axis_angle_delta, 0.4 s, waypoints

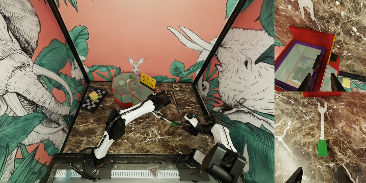R 213 -292 109, 47 58 -66, 76 -65 -2, 55. L 325 -24 159, 52 19 -83, -72 63 -31, 31. Camera -122 58 874, 65 0 -76, 1 -100 1

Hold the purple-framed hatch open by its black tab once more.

right position: 0.1 -0.1 0.3; rotation: -0.32 -0.92 0.21 0.5; gripper: 5.5
left position: -1.5 1.0 3.0; rotation: -0.61 -0.53 0.59 2.0; gripper: 3.2
